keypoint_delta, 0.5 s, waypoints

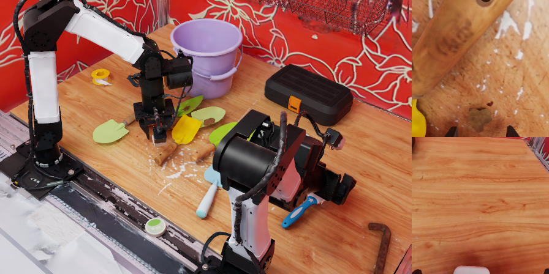R 304 788 771, 70 44 57, 67 -13 -73, 92. L -131 829 966, 0 100 0, -98 0 -22, 39. Camera 856, 0 66 75, 100 -1 0

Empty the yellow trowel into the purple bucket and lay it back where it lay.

R500500500 L503516499493499502503501500
